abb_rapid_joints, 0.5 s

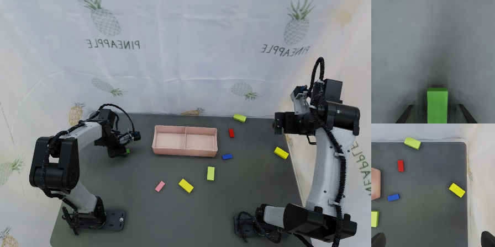R joints -13 78 98 -85 -5 -11, 274 -355 300, 44 0 -90, 0 -100 0, 94. L joints -2 96 52 -41 13 67, 286 264 16, 8 -23 -97, -94 -35 1, 42. Camera -117 -14 926, 52 1 -85, 4 -100 2
T_ROB_R: MoveAbsJ [-12.5,77.6,97.9,-84.5,-5.5,-11.4], vmax, fine, tool0;
T_ROB_R: g_MoveTo 94.0;
T_ROB_L: MoveAbsJ [-1.7,96.2,52.1,-40.8,13.3,67.3], vmax, fine, tool0;
T_ROB_L: g_MoveTo 41.7;

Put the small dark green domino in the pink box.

T_ROB_L: MoveAbsJ [-1.7,94.8,53.1,-43.3,13.3,67.3], vmax, fine, tool0;
T_ROB_L: g_MoveTo 0.0;
